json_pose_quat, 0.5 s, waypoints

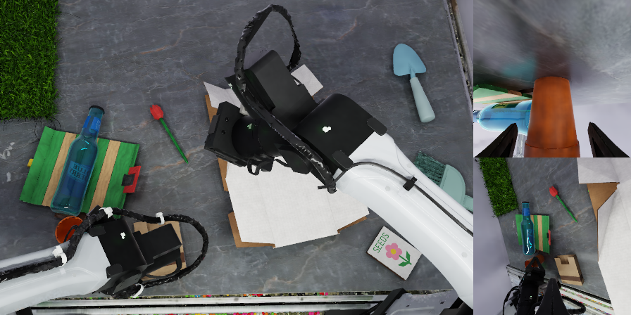R 266 -7 221, 25 53 -81, -15 -81 -57, 0. L 162 227 58, 44 52 -73, -77 64 -1, 76. Camera 0 -2 850, 36 -6 -93, -2 -100 5
{"right": {"position": [0.266, -0.007, 0.221], "rotation": [0.291, -0.945, 0.111, -0.100], "gripper": 0.000}, "left": {"position": [0.162, 0.227, 0.058], "rotation": [0.334, -0.397, 0.841, 0.153], "gripper": 0.076}}

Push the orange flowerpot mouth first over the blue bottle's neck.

{"right": {"position": [0.266, -0.006, 0.223], "rotation": [0.292, -0.944, 0.110, -0.104]}, "left": {"position": [0.163, 0.228, 0.062], "rotation": [0.339, -0.390, 0.842, 0.157], "gripper": 0.064}}
